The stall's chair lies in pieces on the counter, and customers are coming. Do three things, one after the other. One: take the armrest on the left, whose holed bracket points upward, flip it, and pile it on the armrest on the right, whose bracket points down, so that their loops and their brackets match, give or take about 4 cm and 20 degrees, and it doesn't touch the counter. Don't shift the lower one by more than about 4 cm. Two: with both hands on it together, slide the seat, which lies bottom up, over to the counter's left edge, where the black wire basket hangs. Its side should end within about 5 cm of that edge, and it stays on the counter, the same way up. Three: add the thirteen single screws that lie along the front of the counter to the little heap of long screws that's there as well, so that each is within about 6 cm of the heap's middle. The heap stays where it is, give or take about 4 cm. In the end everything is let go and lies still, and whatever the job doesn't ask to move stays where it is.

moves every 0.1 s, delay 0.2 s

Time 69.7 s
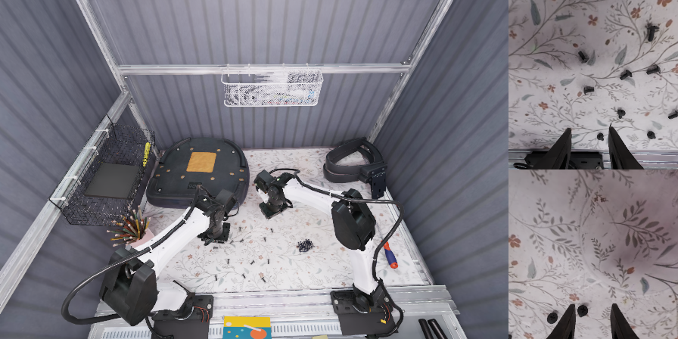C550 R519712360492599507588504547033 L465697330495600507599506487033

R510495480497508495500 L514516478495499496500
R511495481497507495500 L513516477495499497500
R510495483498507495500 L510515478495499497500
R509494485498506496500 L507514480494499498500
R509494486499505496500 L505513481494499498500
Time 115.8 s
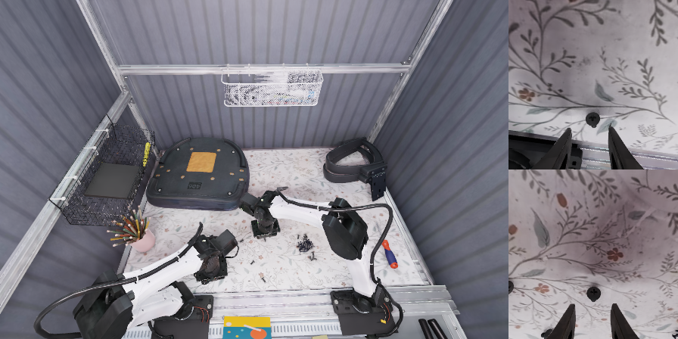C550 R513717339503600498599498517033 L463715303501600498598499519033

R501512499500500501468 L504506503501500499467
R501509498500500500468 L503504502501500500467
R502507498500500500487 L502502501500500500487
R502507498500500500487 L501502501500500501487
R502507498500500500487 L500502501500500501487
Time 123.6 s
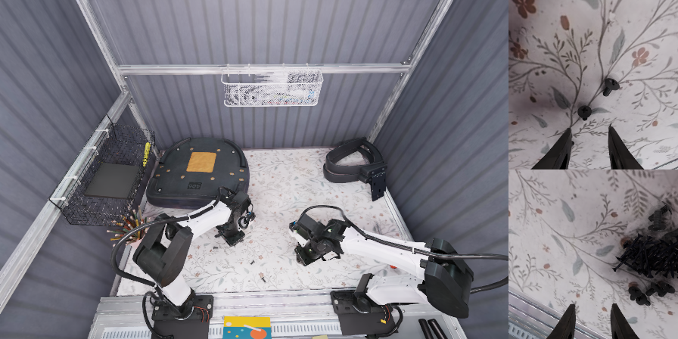C550 R545711315482598503588514545033 L478713337500600494566495425033

R455496493512502503500 L499496506503501500500
R463496497510503504500 L500496506503501500500
R465496498510504503500 L499496506503501500500
R462495496511503503500 L499496506503501500500
R456495491511501503500 L500496505503501500500
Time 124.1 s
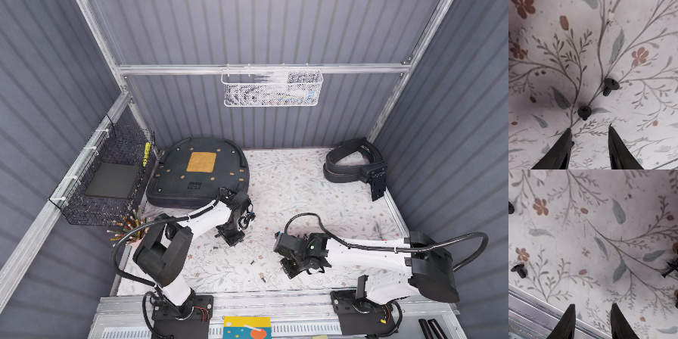C550 R533713309485598511588507547033 L478713337500600494566495425033

R464496494509502503500 L500496505503501500500
R470498498509503503500 L499496506503501500500
R475499500508503503500 L499496505503501500500
R476500498507502503500 L499496506503501500500
R478500499506501504500 L499496506503501500500
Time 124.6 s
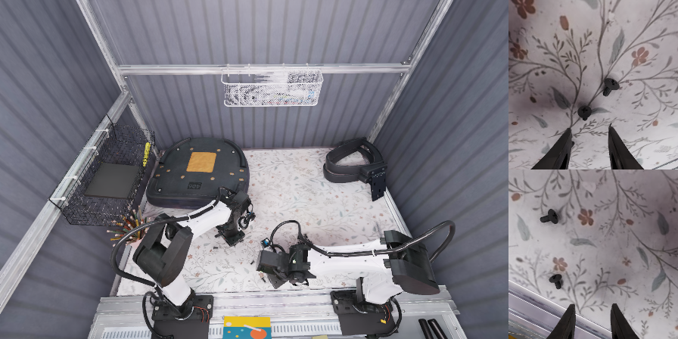C550 R521713304487597519587501549033 L478713337500600494566495425033

R481499501506502504500 L500496505503501500500
R483498502506501504500 L499496505503501500500
R484498502505501504500 L499496506503501500500
R484497501505501504500 L500496506503501500500
R484498501505501504500 L500496505503501500500
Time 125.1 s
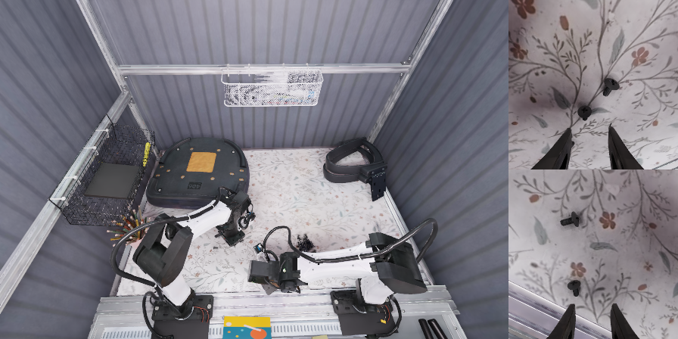C550 R516715301488596524587498550033 L478713337500600494566495425033

R485498501505501504500 L499496505503501500500
R488497502504501503500 L499496506503501500500
R490496504503501504500 L499496506503501500500
R492496504503501504500 L499496505503501500500
R494496504503501503500 L500496506503501500500
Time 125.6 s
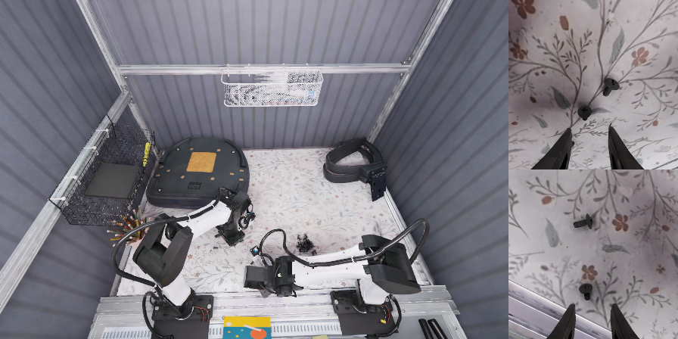C550 R513716300488596526587497550033 L478713337500600494566495425033

R494496504503501503500 L500496506503501500500
R494496504503501503500 L499496506503501500500
R494496504503500503500 L499496505503501500500
R494496504503500503500 L500496505503501500500
R494496504502500503500 L499496506503501500500
R494496504502500503500 L499496506503501500500
R494496504502500503500 L499496505503501500500
R494496504502500503500 L500496506503501500500
R494496504502500503500 L499496506503501500500
R494496503502500503500 L499496506503501500500
R495497503502500503500 L500496506503501500500
R496497503 L499496505503501500500
R497498502 L500496505503501500500
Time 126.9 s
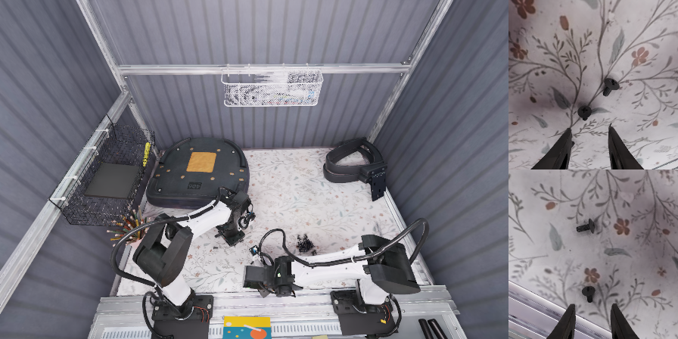C550 R512715301487595527587498549033 L478713337500600494566495425033

R498498502 L499496506503501500500
R499498502 L499496505503501500500
R499498501 L500496506503501500500
R499498501 L500496506503501500500
R499498501 L499496506503501500500
R499498501 L499496506503501500500
R499498501 L500496506503501500500
R499498501 L499496506503501500500
R499504501 L499502507503501500500
R498510500 L499507508503501500500
R498515500 L499512508
R501521499 L499516509
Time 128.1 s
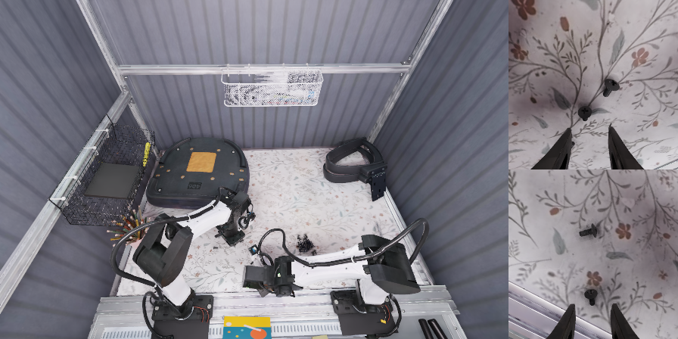C550 R511715301485595528587500549033 L478713338500600494566495425033

R504522499 L499516508
R506520499 L498514507
R506514499500500498468 L498509507502501501467
R506510499500500498468 L498506507502501501467
R507509499500500497486 L498504506501501501487
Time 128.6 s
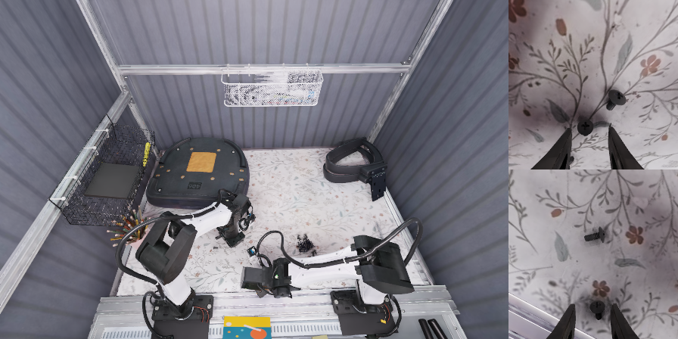C550 R509719301484595528587501549024 L478717338501600495566496425023

R508509499500500497487 L497504505501500501487
R508509499500500497487 L497504504501500501487
R515493502496503498490 L507487503500496499490
R521476506493507500490 L517470503499492497490
R534474510489510501490 L519471503500492497490
R541477515487512503490 L519477503500493497490
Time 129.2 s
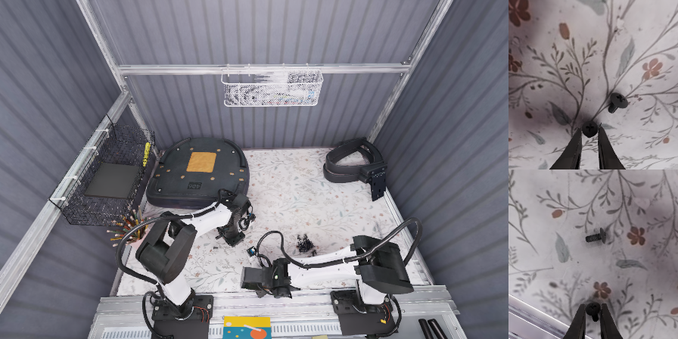C550 R509719302484595528587501548014 L479716339501600496567496426014

R546489514486511502490 L514488497499495498490
R551502510484509499490 L512492497499495498490
R549505508484508500490 L515492501500496498490
R547503507484506502490 L516492503501497497490
R545501507484506503490 L517492504501497497490
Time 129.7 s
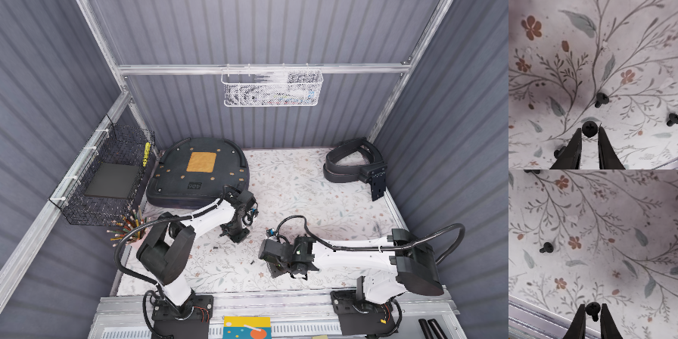C550 R523710311482596520594511531014 L483711339503600495572495431014

R543501506484505503490 L516495502500497498490
R542502505484504503490 L516496503500497498490
R542508503484503503490 L517496502499497498490
R541513501484503504490 L517497502499497498490
R531514496486501504490 L516497502499497498490
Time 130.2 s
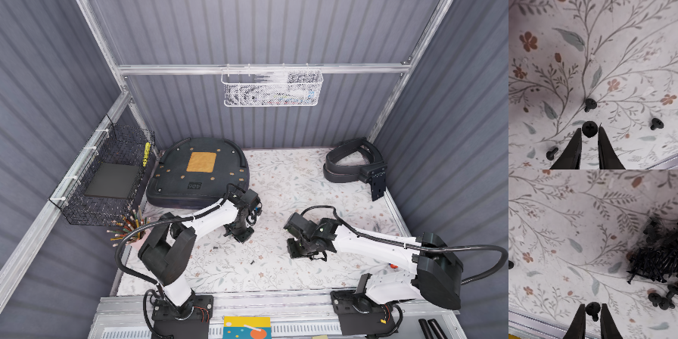C550 R540709321480597511597519513014 L487710339505600497574494433014

R517517490489497504490 L517497502499497498490
R504519486492495504490 L518497502499496498490
R499520485494495503490 L520497502499496498490
R498519488495496503490 L521497501499496498490
R497512491496497503514 L521497501499496498490
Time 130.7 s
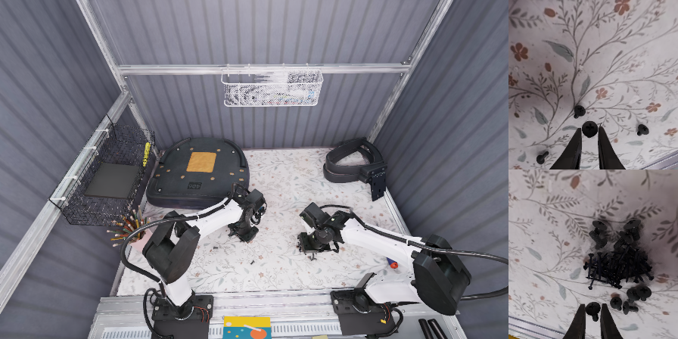C550 R551713324479598502598521506014 L492709338507600496576492435014

R497507492496497503509 L521497501499496498490
R497493491496497503508 L528497501499495497490
R498481490495498503500 L536497500499493496490
R510480493495501503510 L545497499499492496490
R521481496495504503510 L549496499499490495490
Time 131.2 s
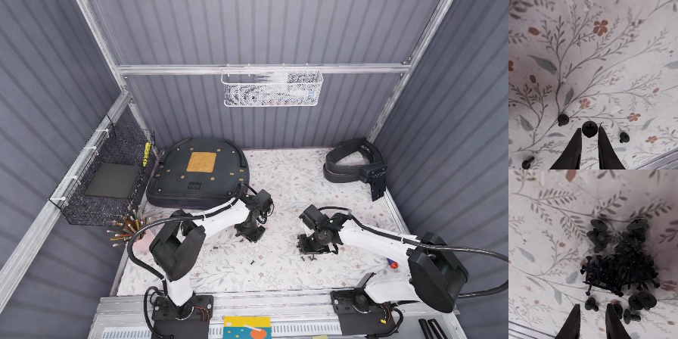C550 R551715323479598501598521507024 L499709338509600496578491438014

R532489496493506502506 L552496500499489495490
R525495492493503501500 L538497501499490496490
R524498491493502502500 L538497500498490496490
R526499492493503503500 L540497500498490495490
R533499494493505503500 L549496500499489495490
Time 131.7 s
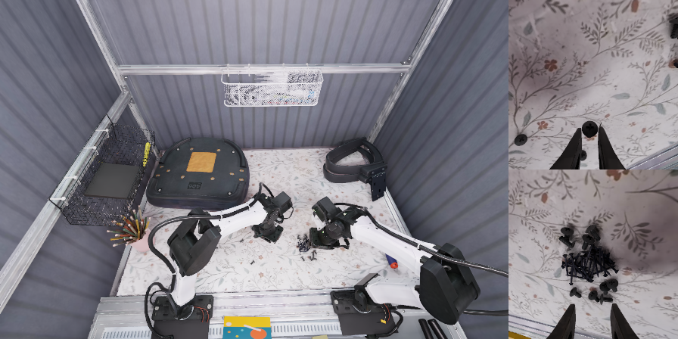C550 R559710326479598502598521498033 L515708337514599497583487445014

R525501491493503503500 L540497498499492496490
R523501489493502504500 L539498498498491496490
R525501490493502504500 L540498499498490496490
R531501492493504504500 L547498499498489495490
R521501491494502504500 L538498498498492496490
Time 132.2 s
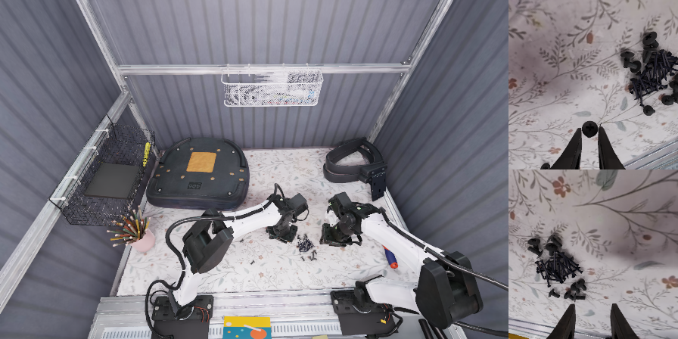C550 R572709329479598502597521487033 L529708336519598498587482454014

R521500492494502505500 L537501496498492496490
R525499495494503505500 L539504497498491497490
R529499498494505506500 L542506498498491496490
R530498500494505506500 L531510498499493497490
R530497500494505506500 L516513498499496499490
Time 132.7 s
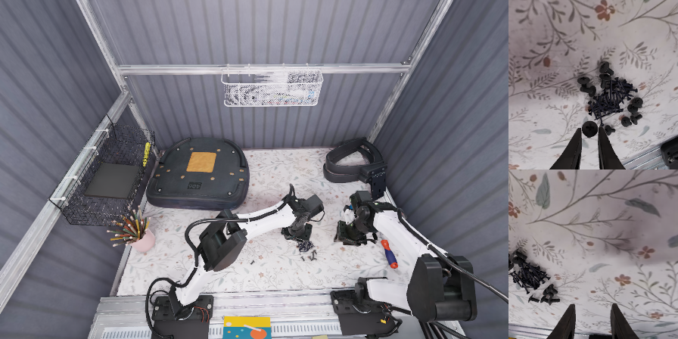C550 R586709330480598501595520474033 L544708335524597499590477463014

R528497500495504506500 L509512502500497499490
R514497497496501506500 L508513503
R500498493497498505500 L507515503
R492499491497497505500 L505513503500499499514
R491499492497497505500 L505510503500499499510
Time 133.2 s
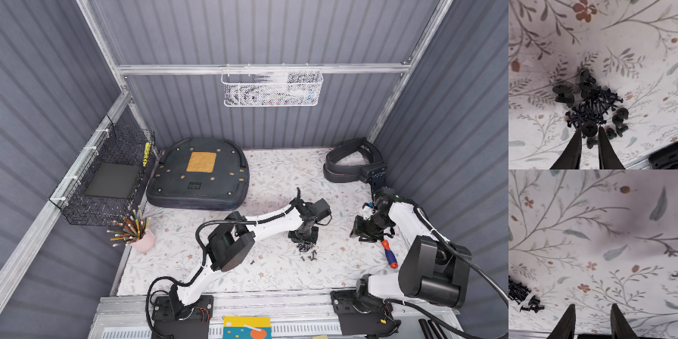C550 R600709333480598501591519463033 L549711334525597499591476467014

R491499492497498505500 L505496503500500499508
R491499492497498505500 L505483502
R491499493497498505500 L490482501502503499510
R491499493498498505500 L476484501504506499510
R491499493498498505500 L463487500505509499506
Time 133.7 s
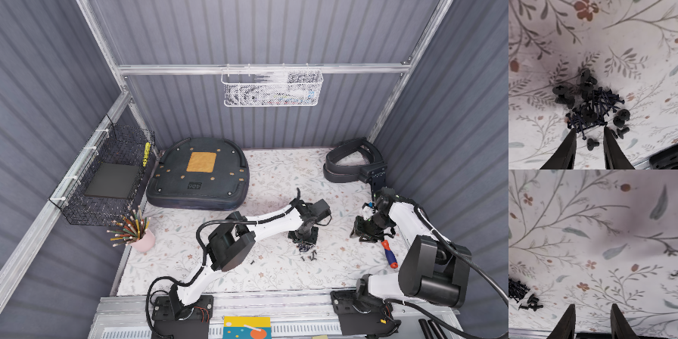C550 R600709333479598500591519464033 L549711334524597498592476467026

R479500491498498504500 L461483505508511497500
R466501489499499503500 L466480510510512494500
R456502487499500502500 L467484510511513493500
R466503486499502502500 L480487510509510494500
R469505487498505501500 L479489511509510495500
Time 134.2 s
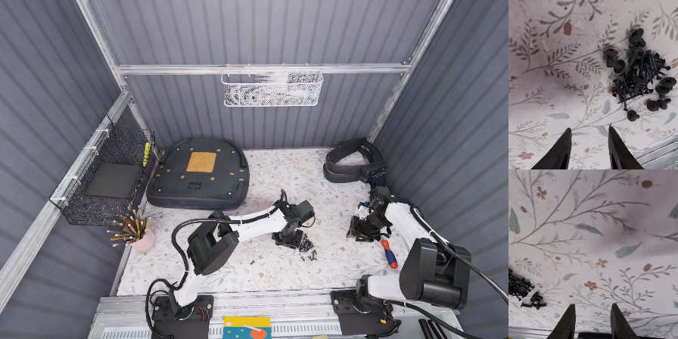C550 R595708333480598500593519468033 L531710331521598497589480459033

R468506487498506500500 L476490512510511495500
R461507486498505499500 L465492509510512496500
R472505487498505500500 L476489510510510496500
R474506489498507500500 L478488511510511495500
R471507488498507499500 L476490511511512495500
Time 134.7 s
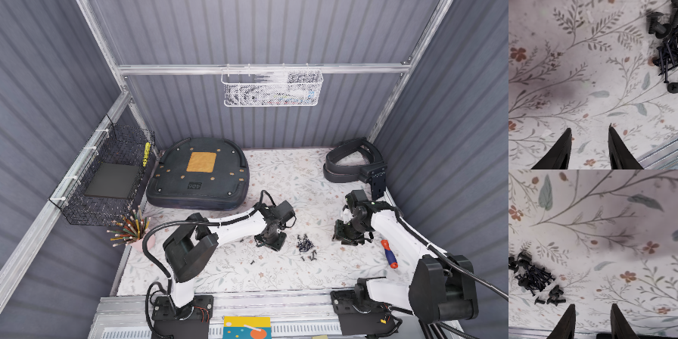C550 R581708330482598501594518471033 L517710331521598499584481449033

R463507486499505498500 L464493509510512497500
R473506488499505499500 L475492510509510497500
R476507490499507499500 L477491510510511496500
R474508490499507498500 L474493509510512497500
R467509488499505497500 L463495508510513498500
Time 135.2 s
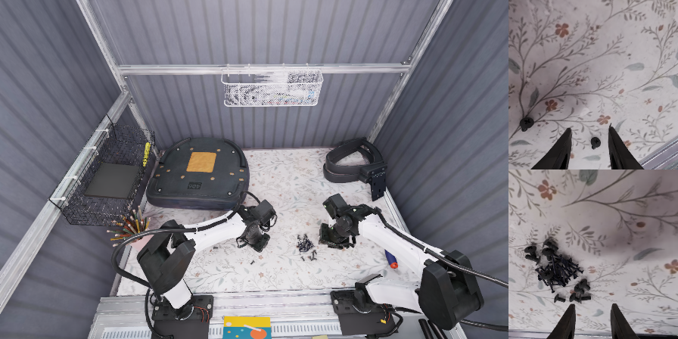C550 R568709328485599504594516471033 L504709331523597503578483439033

R476508490498506498500 L475493509509510498500
R476505494499507498500 L476493509509512497500
R472503496501507498500 L473494507509513497500
R463502495501505498500 L463496506509513498500
R472502497501505499500 L475494506508511498500
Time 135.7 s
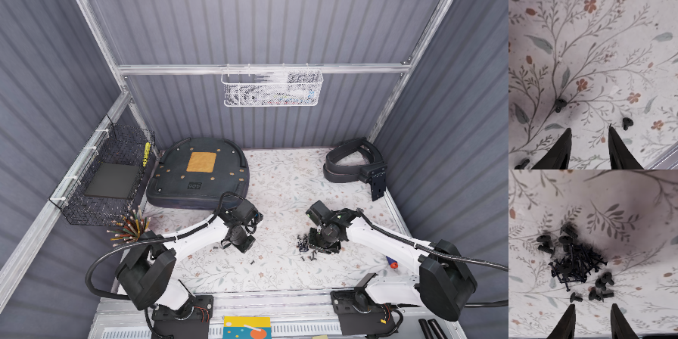C550 R558711324489599504594512469033 L490708332524597507571487431033

R474502498501506498500 L476494505508513498500
R472502496501505498500 L472496503507514498500
R464503493501504497500 L462498502507514498500
R474502495501504498500 L474496502506513498500
R474502496501505497500 L477503501506515499500
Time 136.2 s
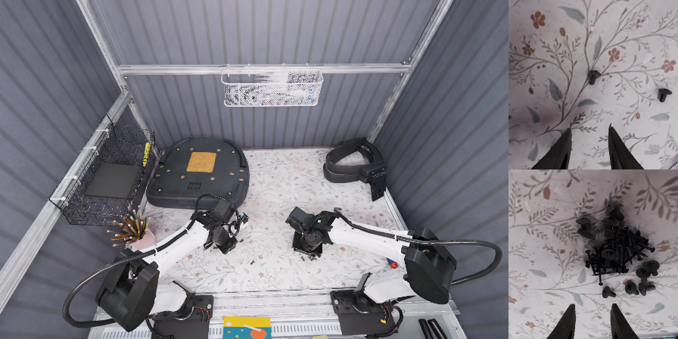C550 R545712323492600506595509469033 L476708333525596511565492424033

R471503495501505496500 L475510500506515499500
R466504493501503496500 L470514500506514499500
R465505490501503495500 L482506504507512498500
R467505491501504494500 L498498508507511497500
R469504491501504494500 L506494510507509497500
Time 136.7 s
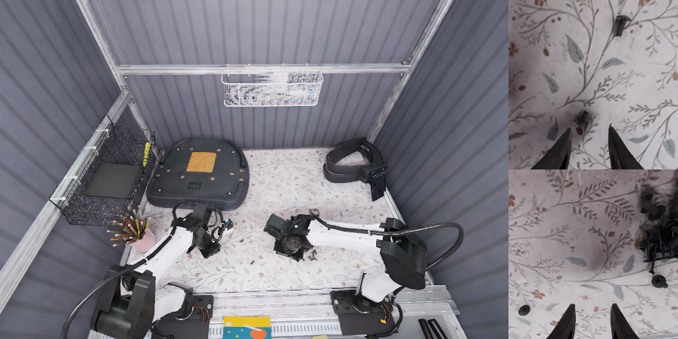C550 R530712321495599509595508469033 L462712331525596510558494419033

R470505491501504493500 L506494509506506497500
R473505490501504493500 L506495508505504497500
R475505491500504492500 L506495508505503497500
R488505492500504493500 L506495507504502497500
R493505493500503493500 L505495507504502497500
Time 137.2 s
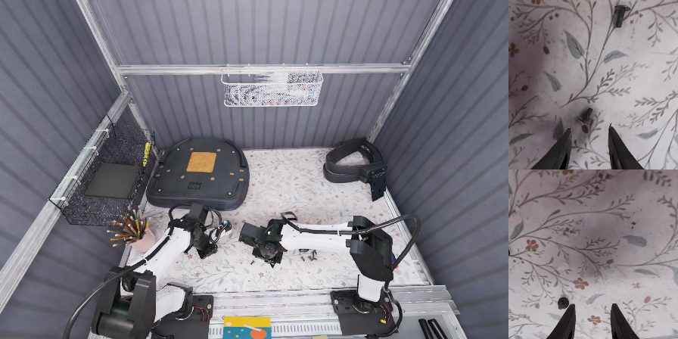C550 R512713319497599513595507468033 L461713331526596511553495415033

R497505493500503493500 L505495507504502497500
R494505494499502493500 L505495507504502497500
R495505494499502493500 L505495506504502497500
R499505494499502493500 L505496507504502497500
R501505494499501493500 L505496506504502497500
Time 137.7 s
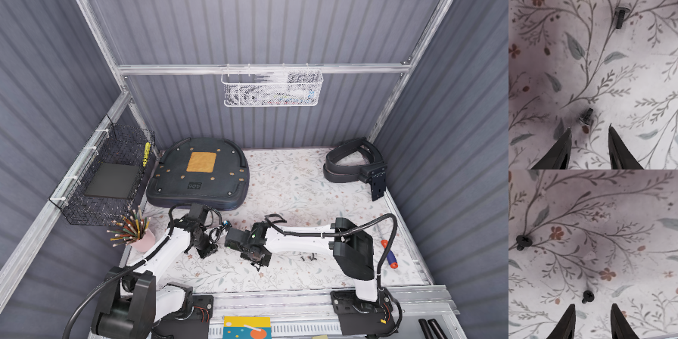C550 R503713318500599514594505466033 L461712331527596512552496415033

R502505493499501494500 L505496506503502497500
R502505494499501494500 L505496506503502497500
R502505494499501494500 L505496506503502498500
R503505495500501494500 L505496507503502498500
R506505495499501494500 L505496507503502498500
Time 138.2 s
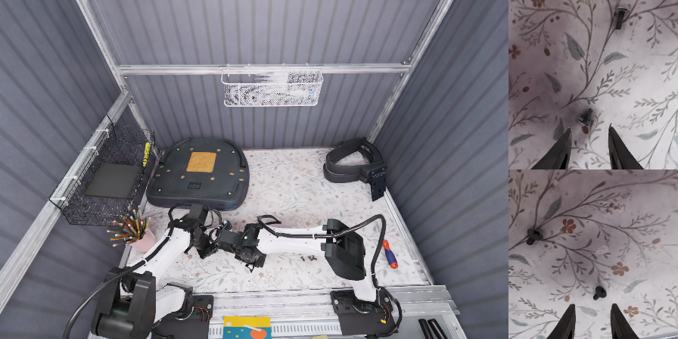C550 R500714317502599514594503466033 L461712331527596512552496415033

R508505495499501494500 L504496507503502498500
R509505496499501495500 L504496507503502498500
R509505496499501495500 L504496507503502498500
R509505496499500495500 L504496507503502498500
R509505496499500495500 L504496507503502498500
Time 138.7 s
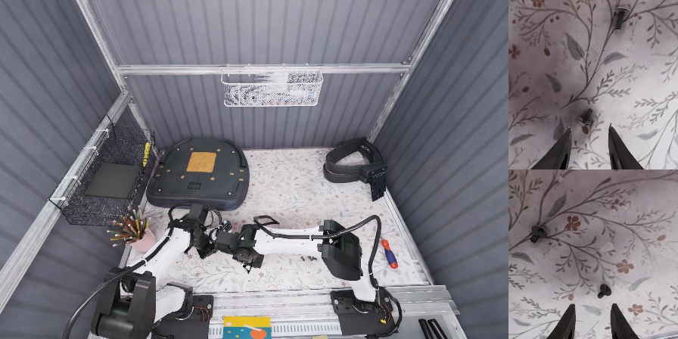C550 R498714317503599515594503465033 L461712331527596512552496415033

R509505496499500495500 L504496507503502498500
R509505496499500495500 L504496506503502498500
R509505496499500495500 L504496506503501498500
R508505496499500496500 L504496506503501498500
R506504497499501497500 L504496506503501498500
R504503498 L504496506503501498500
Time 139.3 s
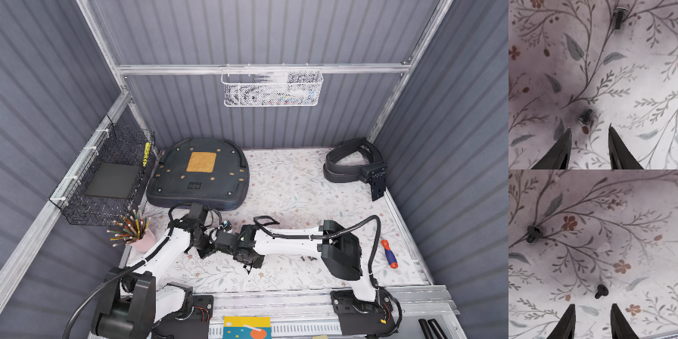C550 R499714316504599514594501465033 L461712331527596512552496414033

R504502499 L504496506503501498500
R503502499 L504496506503501498500
R503502499 L503496506503501498500
R503502499 L503497505
R503502499 L502497503
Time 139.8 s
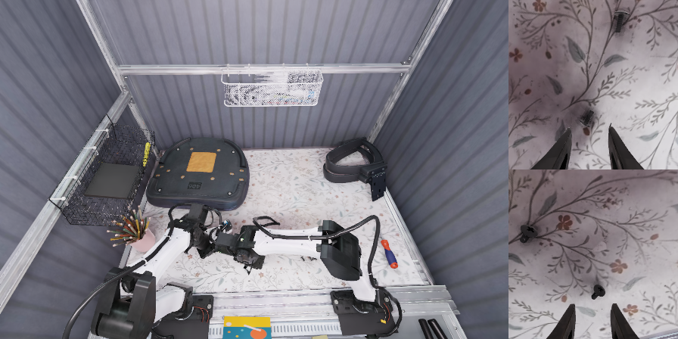C550 R500714316506599514594500465033 L461712332528595513551496414033

R503502499 L502497503
R503502499 L501498502
R503502499 L501498502
R503502499 L500498502
R503502499 L500498502
R502502499 L501498502
R502502499 L501498501
R502502499 L501498501
R503508499 L501504503
R503514499 L501510504
R503519499 L501516503
R501521500 L501520501
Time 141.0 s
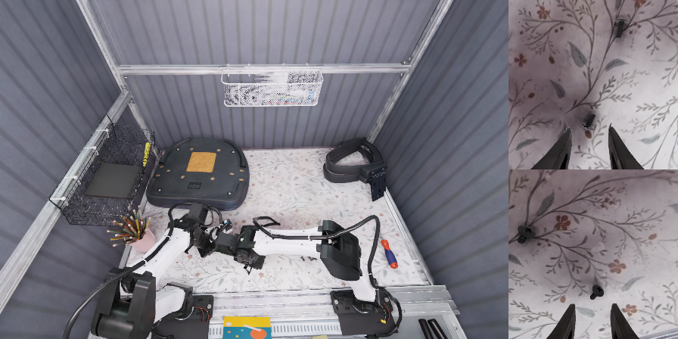C550 R500715316507599514593499465033 L462712333529595515551498414033

R498517500 L501518501
R496513501 L501513503
R496508501501500502468 L501509502500500500467
R496506501501499502468 L500506501499500500467
R498505501500499501487 L500505499499500500487
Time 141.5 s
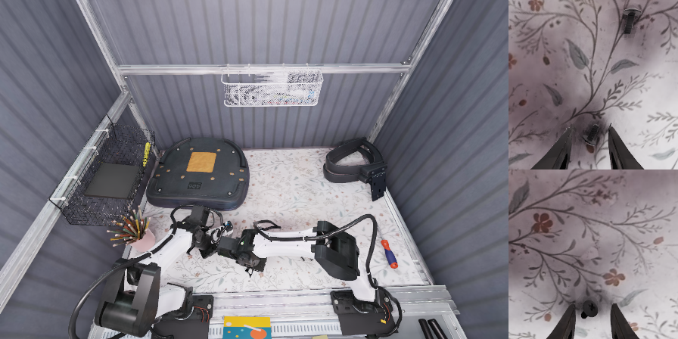C550 R502721316508599513593497464023 L462717334529595515551498414023

R500505500500500500487 L499506497498500501487
R500505500500500500487 L499506496498500501488
R507488502499497503490 L506489496495495501490
R513471504498494505490 L514472497492490500490
R527470508497491507490 L518472498492489500490
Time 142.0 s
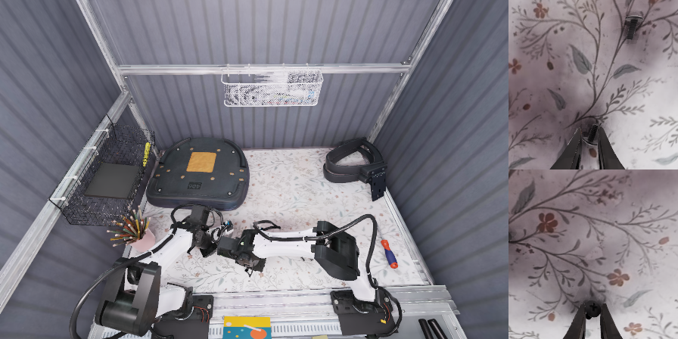C550 R501721316507599514593498465014 L463717335530594516551498414013

R534470511496490509490 L515479501494489501490
R538476514495490510490 L509494496493489503490
R534484513496489511490 L508500495493490504490
R531488512496488512490 L509499499495491503490
R530490511496487513490 L510498502496492503490
